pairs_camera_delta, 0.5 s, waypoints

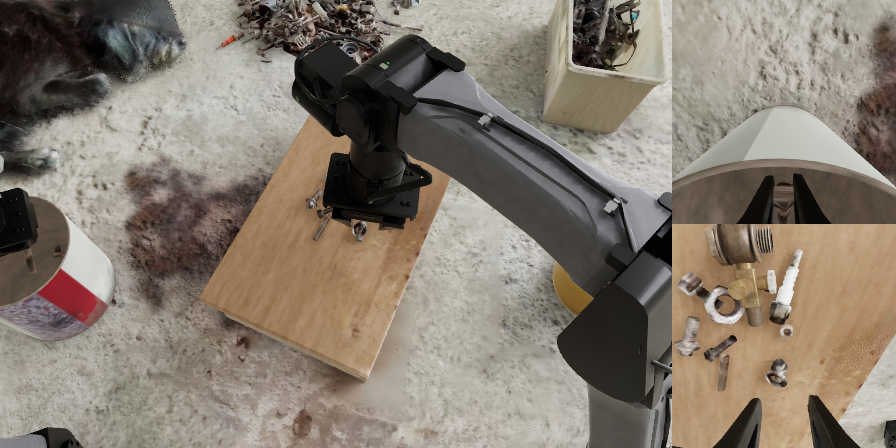R 39 -6 634, -2 42 91, 99 15 -4, 35. L -417 19 679, -8 21 97, 94 -30 14, 15. Camera 723, -1 -46 -89

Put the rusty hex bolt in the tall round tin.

R: position x=-5 y=+3 z=+9 rotation rx=-0.8 ry=+0.5 rz=+0.4 grip=+1 | L: position x=+0 y=+6 z=+15 rotation rx=+0.0 ry=+0.0 rz=+0.1 grip=-5
